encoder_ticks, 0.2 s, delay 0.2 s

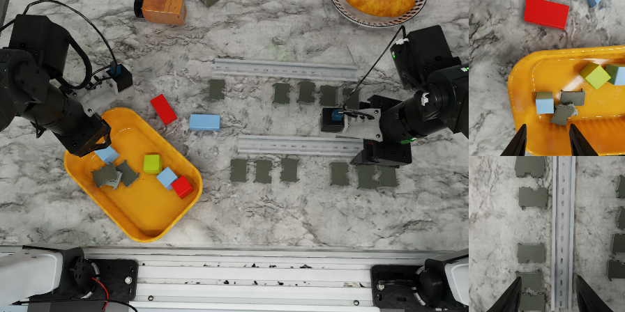R joints 15 81 53 -54 -22 -72, 228 -176 81, 1 39 -92, 100 -3 0, 54. L joints -5 79 58 -64 5 40, 240 269 103, 9 -10 -99, -71 -70 1, 43. Camera 7 -6 712, 30 6 -95, 2 -100 -5
2217,2969,2646,1434,1792,1232,54,1996,2946,2713,1319,2109,2507,43

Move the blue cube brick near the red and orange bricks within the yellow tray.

2217,2969,2646,1434,1792,1232,54,2007,2928,2684,1326,2086,2494,42
